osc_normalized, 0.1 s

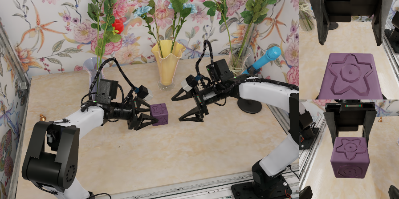R 259 -59 204, -2 94 -35, 100 1 -2, 94. L 259 33 187, 0 -94 -35, -100 -1 2, 56. Camera -303 147 864, 68 -12 -72, -18 -98 0

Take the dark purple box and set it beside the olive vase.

[0.000, 0.021, -0.006, 0.000, 0.000, 0.000, -1.00, -0.003, -0.002, 0.001, -0.004, -0.008, -0.005, 0.67]
